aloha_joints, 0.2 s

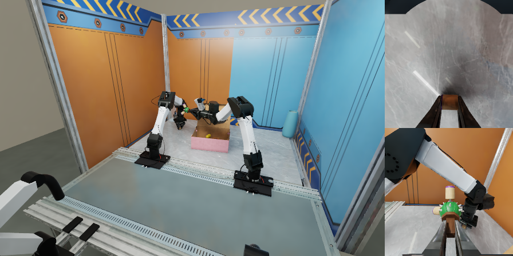R joints 47 116 72 47 -33 -7, 320 172 242, 18 98 5, 97 -19 17, 14. L joints 2 133 106 -55 -7 -48, 476 345 16, 13 13 -98, 77 -63 1, 25. Camera -828 -270 634, 86 33 -39, 36 -93 0
[0.033, 2.318, 1.851, -0.969, -0.131, -0.838, 0.27, 0.816, 2.020, 1.250, 0.829, -0.568, -0.129, 0.15]

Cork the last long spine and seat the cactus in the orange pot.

[0.039, 2.303, 1.816, -0.950, -0.150, -0.847, 0.00, 0.816, 2.020, 1.250, 0.829, -0.568, -0.129, 0.00]
